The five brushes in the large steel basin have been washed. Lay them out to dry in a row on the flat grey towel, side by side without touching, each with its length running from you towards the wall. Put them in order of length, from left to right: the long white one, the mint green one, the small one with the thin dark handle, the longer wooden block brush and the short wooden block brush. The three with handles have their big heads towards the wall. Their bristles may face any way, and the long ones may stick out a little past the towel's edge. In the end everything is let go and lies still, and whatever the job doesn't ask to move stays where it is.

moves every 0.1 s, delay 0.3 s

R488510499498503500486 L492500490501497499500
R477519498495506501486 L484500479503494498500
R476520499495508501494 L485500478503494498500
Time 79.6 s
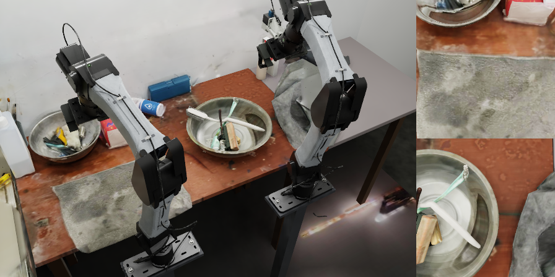C544 R548673508478588543588500547092 L426674445480589542589499546092

R477521500495512501482 L487498477505496497500
R475523501494514501482 L488495475507496497500
R472527500493515501492 L486494472508495498500
R481519502495514501500 L494494483507499499500
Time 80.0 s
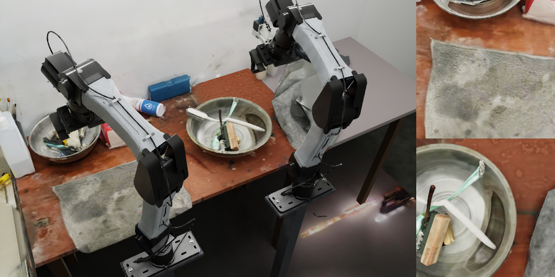C544 R540679506478590538589503546070 L419676438478589539584497555092

R481519502495514500483 L494494483507499499500
R477520502496515500483 L491494480507498498500
R470527501495515500492 L485494475508496498500
R480521501496513500500 L490494485507499499500
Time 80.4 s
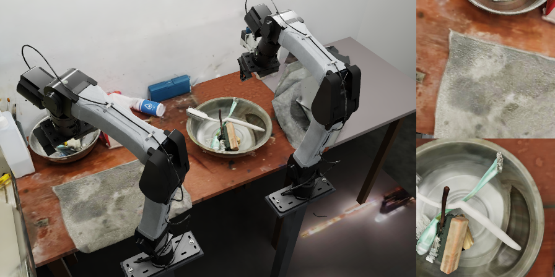C544 R531687505481592533593506537053 L413676429477588541578492562092

R481521502496513500487 L487494487507499499500
R479521502497514500487 L484492484508498499500
R475525501496513500493 L480491481508496500500
R480523501496512499500 L484489486507498501500
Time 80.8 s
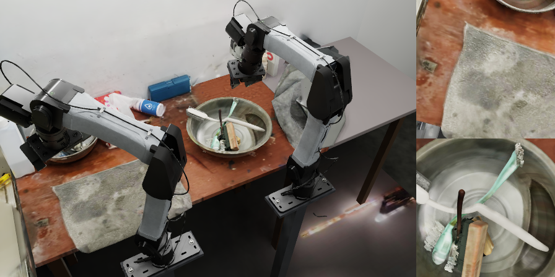C544 R523694504484594529595507529042 L408677420477588542573487567092

R485519502498511500500 L488488491507499502500
R488515502499509500500 L489487493506500503500
R490514501499508499500 L489488494506500503500
R491513502499507499500 L490489495506500503500
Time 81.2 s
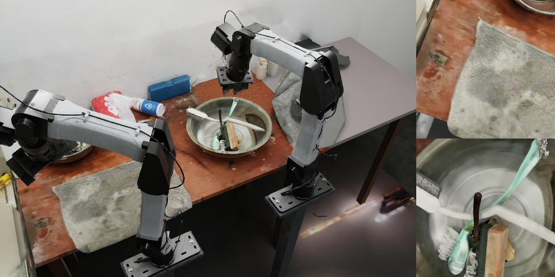C544 R515701504487596526598508520032 L403678413478587543567481572092

R492511502500506499500 L492489497505500502500
R494510502500505499500 L493488498505500503500
R494509502500504499500 L493488498504500503500
R494509502500504499500 L493489498504500503500
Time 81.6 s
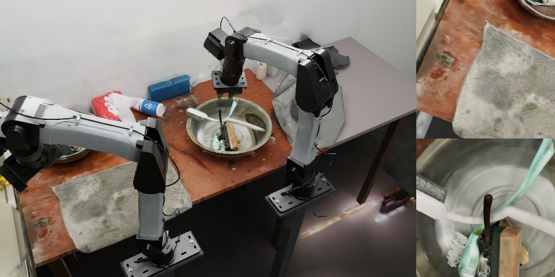C544 R512706504488596524599509514032 L400678409478586545565479573092

R494509502500504499500 L493489498504500503500
R496508502501503499500 L494490499504500503500
R497505502501503499500 L496489501504500503500
R499503502 L497489503504501503500
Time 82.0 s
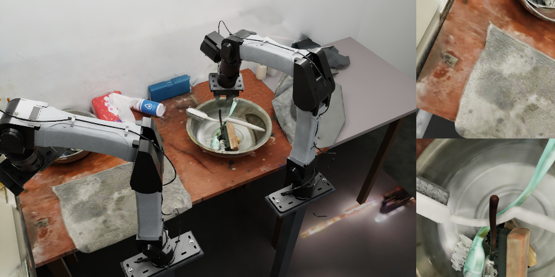C544 R510708504489597523599509512032 L398678407477586546563477574092

R499502502 L498489504504501503500
R499502503 L498489504503501503500
R499502503 L498490503503501503500
R499501502 L498492503503501503500
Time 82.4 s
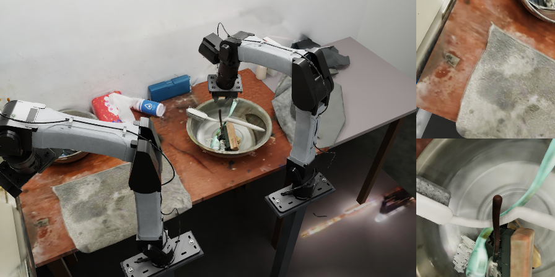C544 R509709504489597523599509510032 L398678406477586546563477574092

L499495502
L500497501
hold
hold
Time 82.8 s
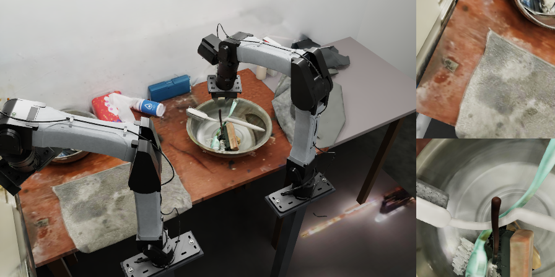C544 R509710504490597524599508509032 L397675407476584549564476573092

hold
hold
R500512505502502499500
R500523510504504498500
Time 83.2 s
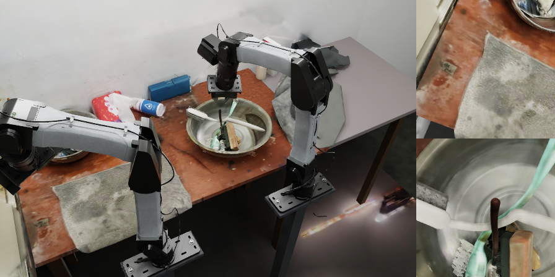C544 R509710504491597524599507509032 L397675407475583549564476573092

R504535511503505495500
R506536510503505494500
R506531509503504494500
R506522506503503495500
R506518505502502496500
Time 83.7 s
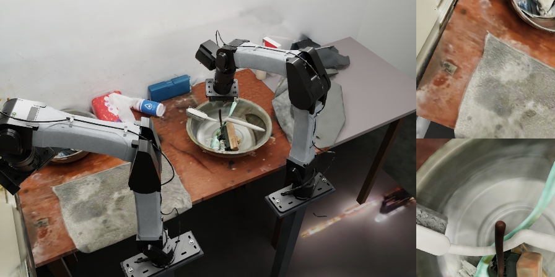C544 R508717508492595529600507506032 L397675407475583549564476573092

R505515504502501496500
R505515504501501496500
R505513503501501497500
R505512502501501497500
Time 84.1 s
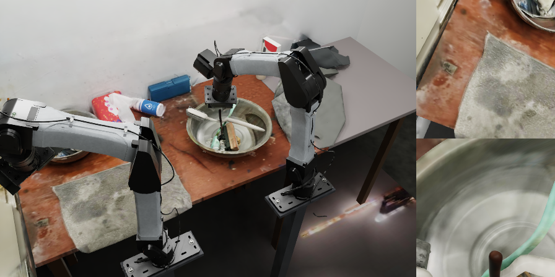C544 R508724511496594533600503504032 L397675407475583549564476573092

R505511502501501497500
R505511502501500497500
R505511501500500497500
R505508500
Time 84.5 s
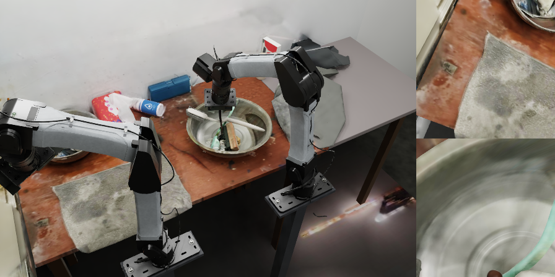C544 R508728513498594535600501503032 L397675407475583549564476573092

R504506500
R504504499
R504504499
R504503499
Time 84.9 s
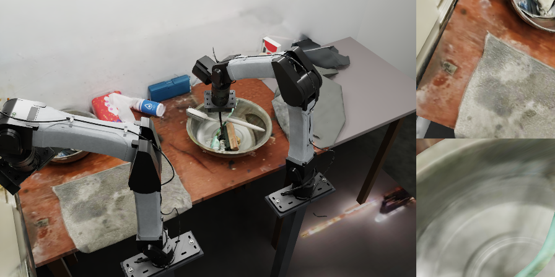C544 R508730513499594535600500503032 L397675407475583549564476573092

R504503499
R503502499
R503502500
R502501500
hold
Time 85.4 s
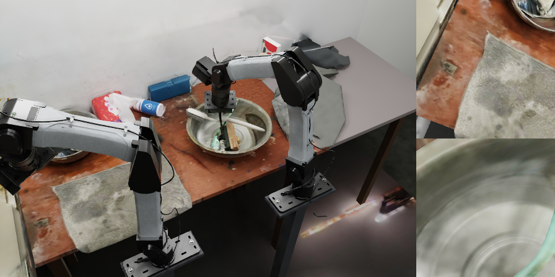C544 R509730513499594535600500502032 L397675407475583549564476573092

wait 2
R500500500500500500495
R500500500500500500495
R500500500500500500492
R500500500500500500492
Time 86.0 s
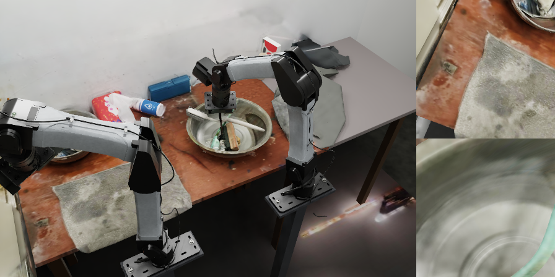C544 R509730513500594535600499503031 L397675407475583549564476573092

R500500500500500500492
R500500500500500500492
R500500500500500500492
R500500500500500500493
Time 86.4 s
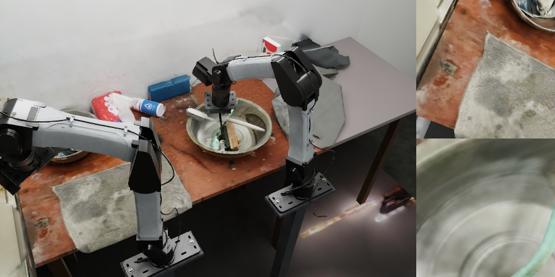C544 R509730513500594535600499503019 L397675407475583549564476573092

R500500500500500500495
R500500500500500500495
R500500500500500500495
R500500500500501500495
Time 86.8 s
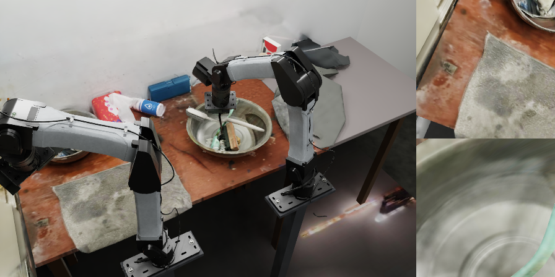C544 R509730513500594535600499503009 L397675407475583549564476573092

R500500500500501500506
hold
R499495506
R498489511
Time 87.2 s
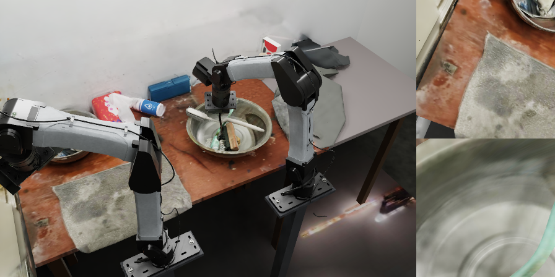C544 R509730513500594535600498503009 L397675407475583549564476573092

R495483516
R494477521
R493469523502500503500
R493465522502499503500
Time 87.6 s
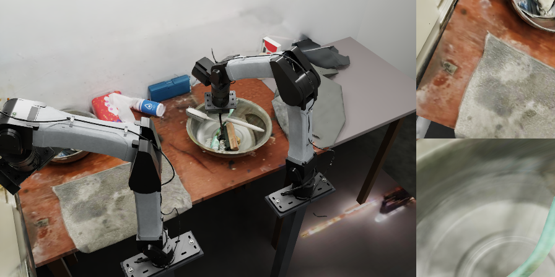C544 R510730513503594533600496503009 L397675407475583549564476573092

R492461518500499504500
R492458514497499504500
R491463507491499505500
R489469502487499506500
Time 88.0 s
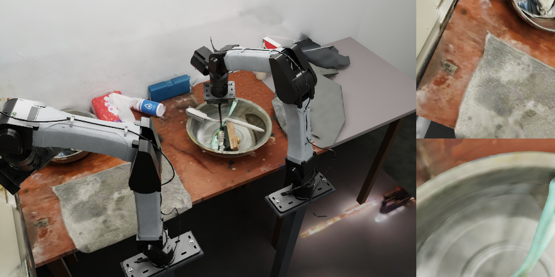C544 R509722518504594533600495502009 L397675407475583549564476573092

R488474497485499506500
R486476495484499507500
R487482498490499507500
R489488502495499508500
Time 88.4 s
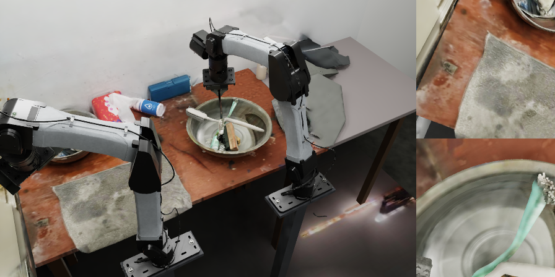C544 R509712518506598519600494502009 L397675407475583549564476573092

R493492501498499506500
R495493502499499505500
R496493502500499504500
R496492503500499504500
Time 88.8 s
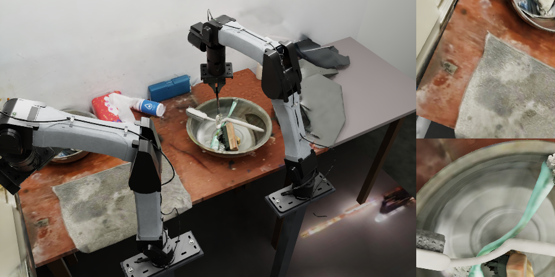C544 R506710517503599511600497502009 L397675407475583549564476573092

R497493502500499503500
R498496501
hold
hold
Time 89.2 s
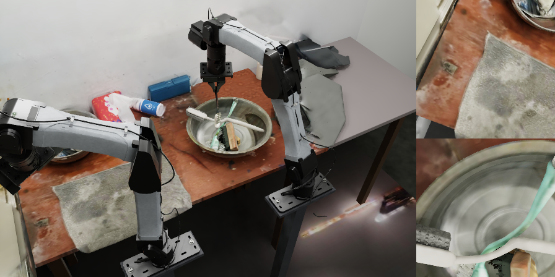C544 R506708517501599511600499502009 L397675407475583549564476573092

hold
hold
R497500495500494499500
R493501490500488499500
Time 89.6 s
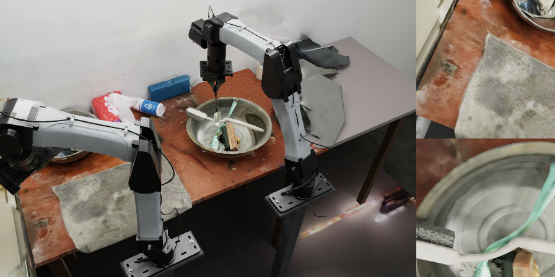C544 R505708518499599510600501503009 L397675407475583549564476573092

R489502483500481498500
R487502477499476497500
R485503472499472497500
R485502471499471497500
R487501472500471498500
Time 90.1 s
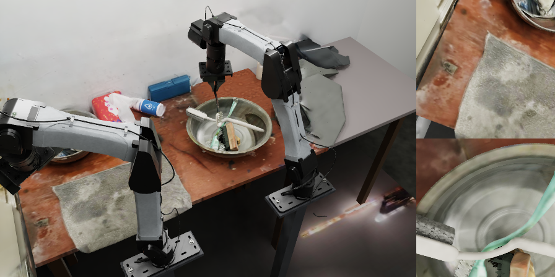C544 R504708516499599510599499513009 L397675407475583549564476573092

R486498472501471499500
R486496472501471499500
R486494472502471500500
R486494472502471500500
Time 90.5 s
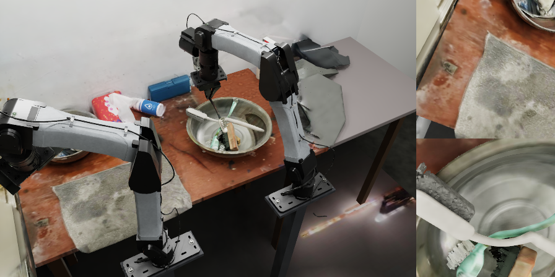C544 R500711509501600508592496540009 L397675407475583549564476573092

R487495472501471500500
R487495472501471500500
R487496472501471500500
R487496472501471500500
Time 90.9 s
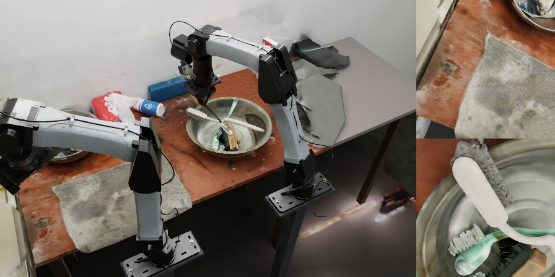C544 R495711503501600507577495564009 L397675407475583549564476573092

R487496472501471501500
R487496472501471501500
R488496472501471500500
R487496472501471500500
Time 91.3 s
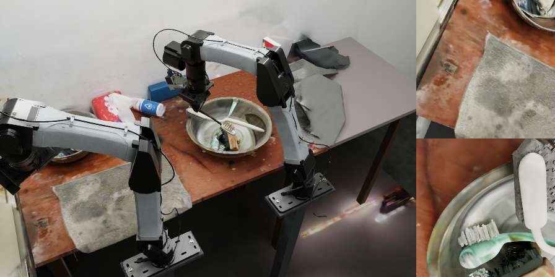C544 R490712495501600507553494585009 L397675407475583549564476573092

R487497472501471501500
R487499472501471501500
R487500472501471500500
R488501471501471499500
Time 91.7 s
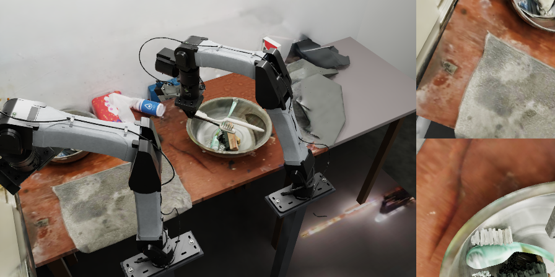C544 R486713489500600507530494595009 L397675407475583549564476573092

R488502472500471499500
R487503473500471499500
R486505474500471500500
R484506473500471500500
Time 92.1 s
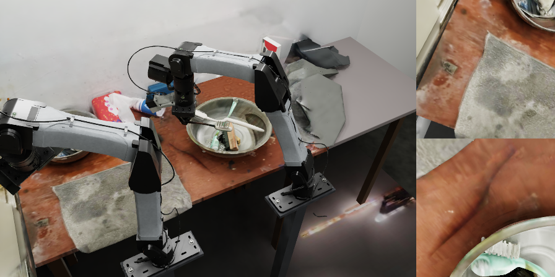C544 R481713483498600507503493600009 L397675407475583549564476573092

R484508473500471499500
R484509473500471498500
R482508473501471499500
R481505474501471500500
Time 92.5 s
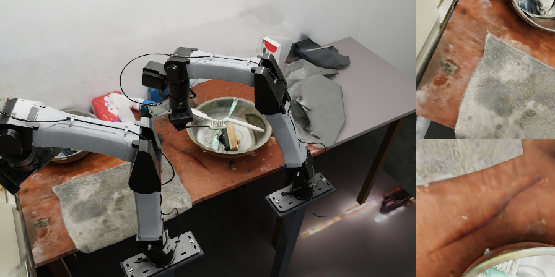C544 R477713476497600507475493597009 L397675407475583549564476573092

R481504474501471501500
R481504474501471501500
R482505474500470501500
R481506473500470501500
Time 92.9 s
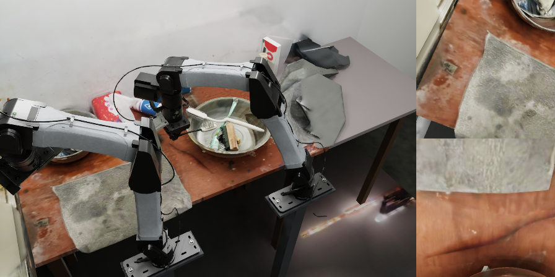C544 R472716468498600506446494584009 L397675407475583549564476573092

R481506473500470501500
R481506472501471500500
R482506472501471500500
R483506472501471500500
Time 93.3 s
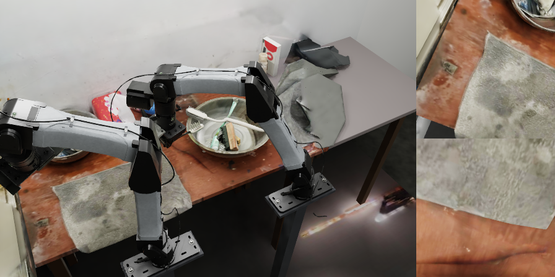C544 R467718462497600506424494565009 L397675407475583549564476573092

R484506473501471500500
R484506473501470500500
R485507472501470500500
R485507472501470500500
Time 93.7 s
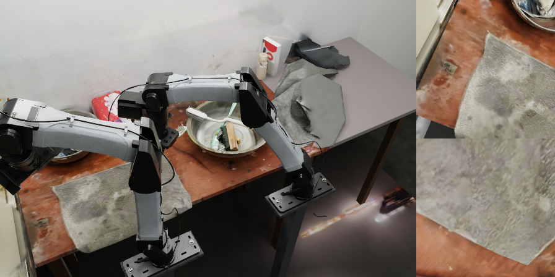C544 R461720455495600506409493542009 L397675407475583549564476573092

R485507472501470500500
R485508472501471500500
R486508471501471500500
R486508471500470499500
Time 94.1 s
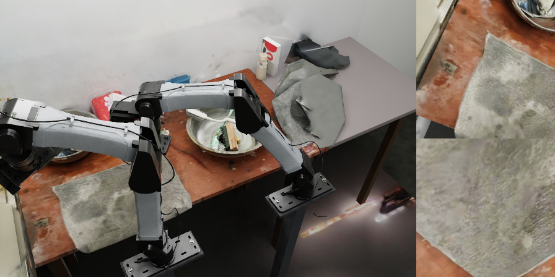C544 R456722449494600505401493514009 L397675407475583549564476573092

R486508471501470499500
R486510471501470499500
R487511470501470500500
R488522473501473499500
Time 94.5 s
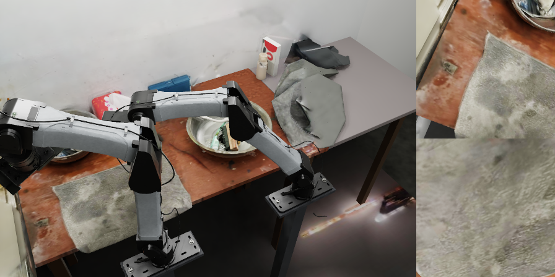C544 R451724442492600505401493486009 L397675407475583549564476573092

R490529477501477499500
R491531481500482500500
R497529485500488499500
R504529488500493497500
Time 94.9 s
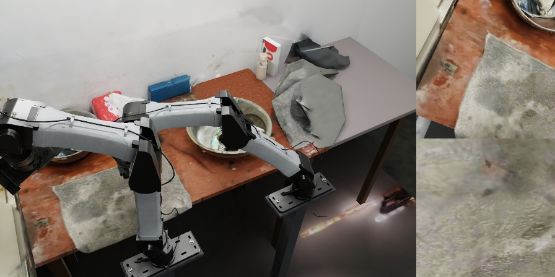C544 R446730436491600504408493461009 L397675407475583549564476573092

R507528490500495496500
R507526490500497496500
R507523490500497496500
R507521490499498496500
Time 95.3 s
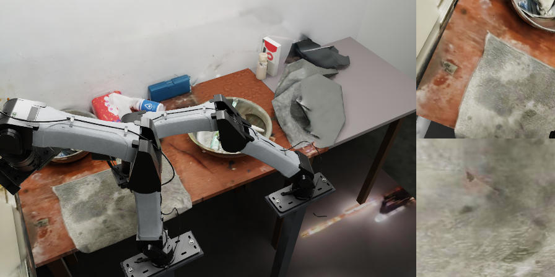C544 R443736435489599504412491454009 L397675407475583549564476573092

R507521490499498496500
R507521491499498497500
R507521491500498497500
R508518491500498496500
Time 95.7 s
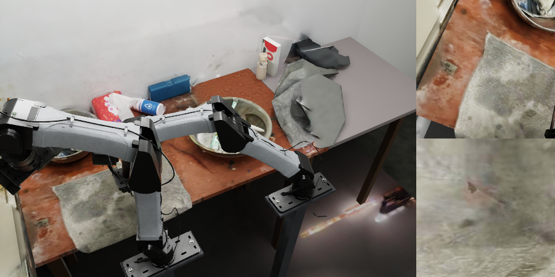C544 R443739435489599503412492454009 L397675407475583549564476573092

R507513491500498497500
R507512491500498497500
R507511491500498497500
R507511491500498497500
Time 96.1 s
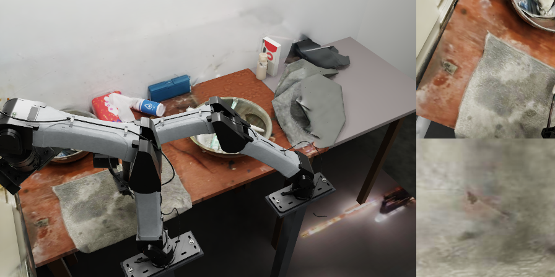C544 R443742435489599503412492454009 L397675407475583549564476573092

R507511491500498497500
R505509492
R503506495
R501503499
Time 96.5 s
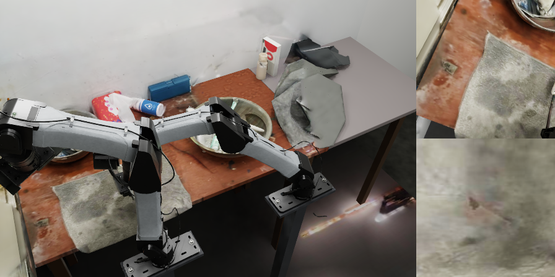C544 R444743434490599503412493453009 L397675407475583549564476573092

hold
hold
hold
R500500500500500500514
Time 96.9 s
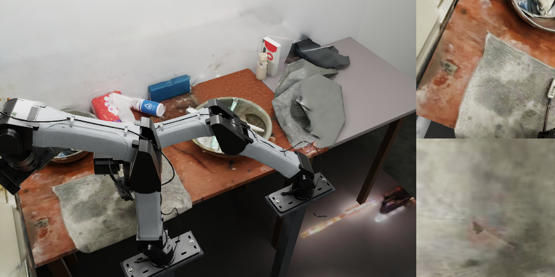C544 R445745432492600503413494452009 L397675407475583549564476573092

R500500500500500500513
R500500500500500500507
hold
hold
hold
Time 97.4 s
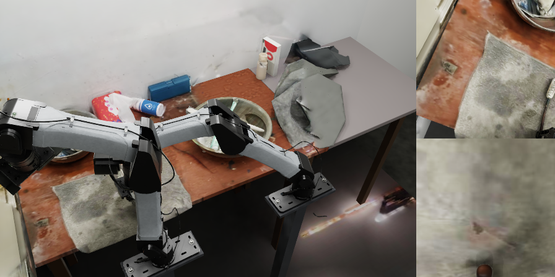C544 R445745432492600503413494452021 L397675407475583549564476573092

R499492500499500501500
R497483499499500502500
R497470499499500503500
R494456499499500505500
R496447502500502507500
R500442505500504508500
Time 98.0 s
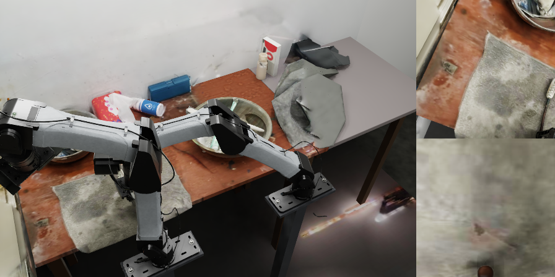C544 R446744432494600503412496452021 L397675407475583549564476573092

R512443512500508508500 L508502508499499498500
R516438518501512511500 L516504516499498497500
R524441522502515510500 L523504521499497497500
R516457521502513508500 L517501516499496498500
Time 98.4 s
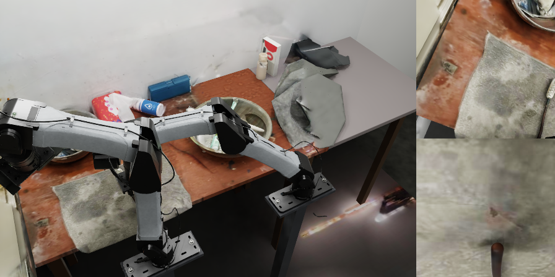C544 R448736432495600503412497452021 L398675407476584549564476573092

R518465525503514507500 L519503517499495496491
R523468527503515506500 L523507522499494495491
R529462531504517506500 L529509527499494493495
R519461526503514508500 L521505518499493495500
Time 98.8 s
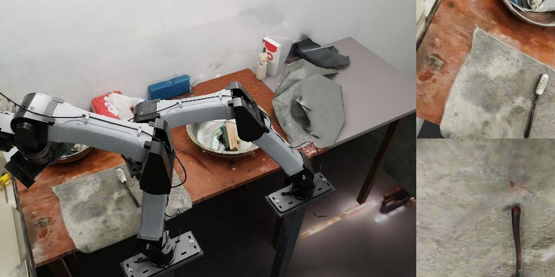C544 R455726435491600503409493460021 L404676413476584548563476573090

R520462526503515509500 L520505517498492495495
R526466527503516507500 L522508521498492494495
R531465530504517507500 L528509526498492493500
R522468525504514507500 L519506516498491495500
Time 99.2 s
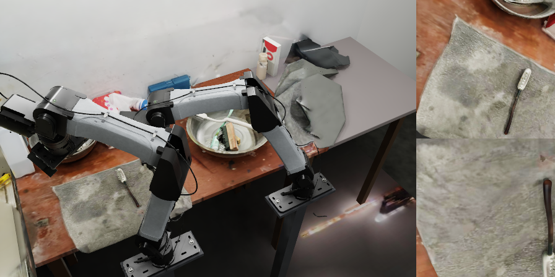C544 R463720441490599506405492471021 L412678421479586547561474575083

R523469525504515507500 L519506516498490495495
R529472527504516506500 L521508519497490495495
R535470531504518507500 L527509525497491494500
R526471526504514507500 L517506516498490496500
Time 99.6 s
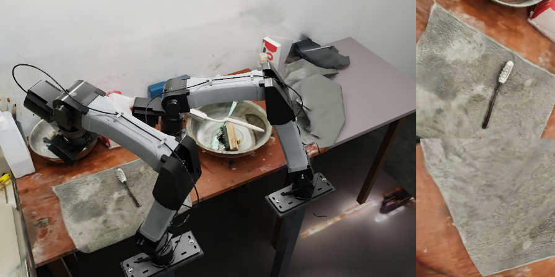C544 R471714447488599509402489482021 L421680429482587546558472576078

R527472525503514507500 L516506515498489496494
R532476526503516506500 L520507519497489496494
R537474530504518506500 L526508524497490496500
R528475524504514506500 L516507516498490497500
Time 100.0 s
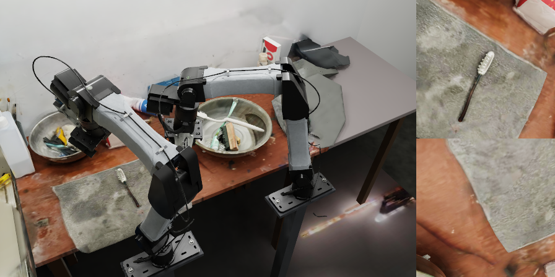C544 R480708453485598512401486495021 L430682437485589543554471579072

R529476524504514506500 L514508517497489497495
R534479525503515505500 L518509521497489497495
R540477529503518506500 L524510528496490496500
R530478522504514506500 L514509520496490497500
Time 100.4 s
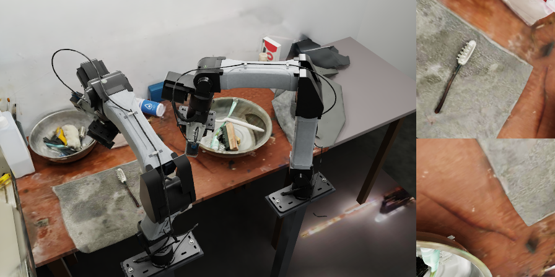C544 R487704459483597515402482506021 L439683443488590542551469580068

R531479522504514506500 L514508521497489497495
R535481524503515505500 L517505525499490498495
R541480528503517505500 L524506531498491497500
R531481520503513505500 L515503524499491499500
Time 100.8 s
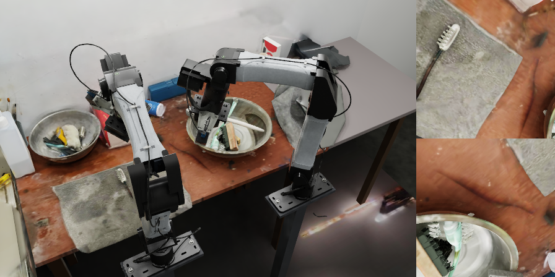C544 R497700466481597518404478519021 L448687450490592538546470584063

R531482519503513505500 L515500526500491499494
R535483521503514505500 L519498529501491499494
R541480525503516506500 L525500535500491498500
R531482517503511506500 L517500526500492499500
